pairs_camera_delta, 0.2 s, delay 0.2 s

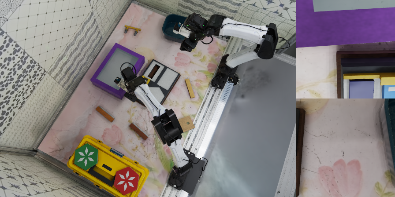R 200 -304 1174, -38 10 92, 45 -85 28, 67. L -83 -25 1175, -16 16 97, 53 -82 22, 0. Camera 1189, 0 -31 -95

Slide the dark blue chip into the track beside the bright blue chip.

R: position x=+0 y=+0 z=+0 grip=-1 | L: position x=+0 y=+15 z=+18 rotation rx=-3.0 ry=+1.1 rz=-0.2
